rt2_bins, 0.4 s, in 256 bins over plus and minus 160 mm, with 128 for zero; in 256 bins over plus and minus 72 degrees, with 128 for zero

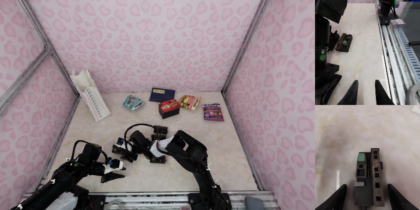R 256 136 17, 16 77 -62, 98 -20 0, 73. L 114 114 94, -1 -84 -54, -100 0 1, 31. Camera -121 -61 880, 65 0 -76, -1 -100 -1

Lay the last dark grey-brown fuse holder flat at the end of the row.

0 128 128 128 128 128 128 67 128 128 128 128 128 128 167
